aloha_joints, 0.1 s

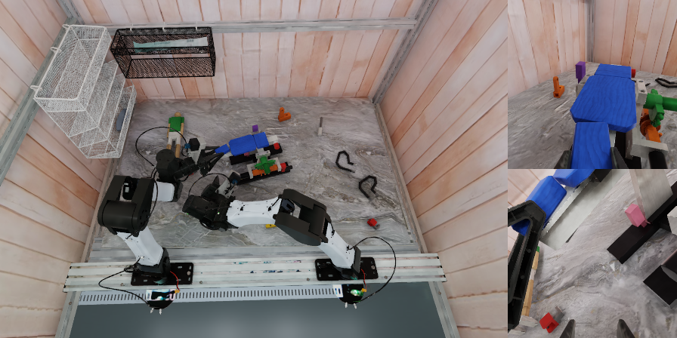R joints 71 125 86 -13 65 87, 297 112 98, 94 -3 -35, -24 -79 -56, 31. L joints -8 101 35 66 54 0, 376 114 164, 47 -88 -2, -88 -47 2, 28. Camera -148 -5 966, 49 0 -87, -2 -100 -1
[-0.136, 1.769, 0.606, 1.152, 0.939, -0.002, 0.30, 1.247, 2.189, 1.493, -0.223, 1.129, 1.518, 0.33]

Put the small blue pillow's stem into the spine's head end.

[-0.137, 1.769, 0.605, 1.152, 0.935, -0.003, 0.00, 1.236, 2.160, 1.476, -0.252, 1.105, 1.489, 0.33]
